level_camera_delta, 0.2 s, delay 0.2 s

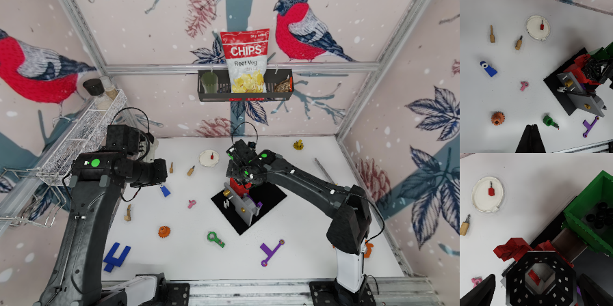R 46 642 441, -13 85 52, 97 23 -13, 87. L -213 499 336, 21 84 50, 97 -25 1, 0. Camera 798, -1 76 65, 100 1 0

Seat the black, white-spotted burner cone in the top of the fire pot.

R500507499499500498501 L500500500
